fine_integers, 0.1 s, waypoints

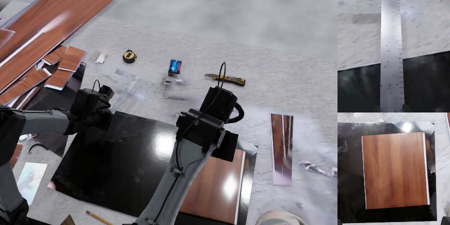R 274 -272 314, 46 0 -89, 0 -100 0, 92. L 447 118 73, 71 -12 -70, -18 -98 -1, 22. Camera -194 -309 1035, 59 18 -79, 29 -96 0
27388,-27217,31356,-30475,6,-7450,9220,44675,11804,7278,28260,-2554,11995,2236

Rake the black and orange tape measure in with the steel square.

27394,-27218,31366,-30474,8,-7457,9220,49700,12442,9224,27729,-3050,12457,0
